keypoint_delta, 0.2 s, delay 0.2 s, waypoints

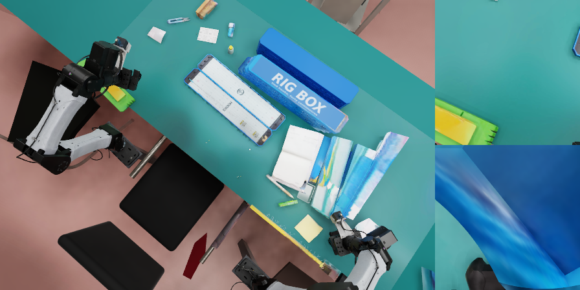R 470 1079 -199, -4 100 -2, 95 4 30, 65. L -321 858 400, 14 85 50, 93 6 -36, 88. Camera 1091, -1 99 16, 100 1 0

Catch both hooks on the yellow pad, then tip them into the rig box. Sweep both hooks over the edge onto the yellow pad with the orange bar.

R488444499497503516513498501 L484554499434477584436475483
